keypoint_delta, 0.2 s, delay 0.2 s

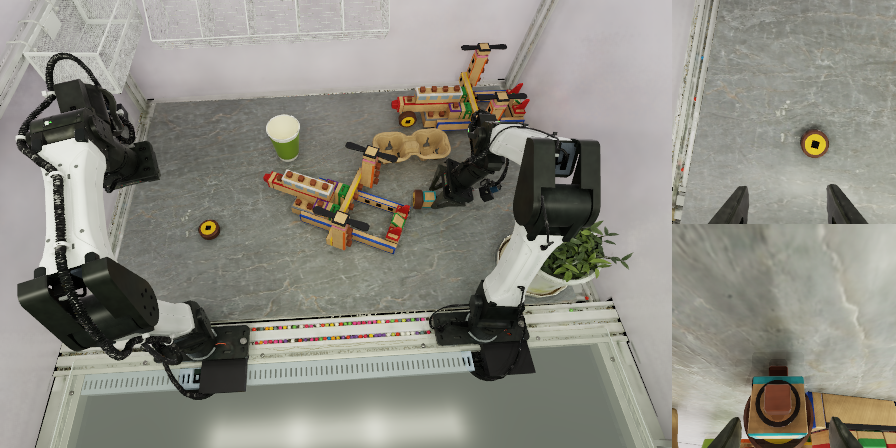R 237 798 499, -47 88 0, -3 -2 -100, 52. L -399 602 437, -10 92 39, 97 0 26, 45. Camera 844, -2 88 47, 100 2 0

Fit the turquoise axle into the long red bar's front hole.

R494517502501499508499501499 L500500500504500501496500499
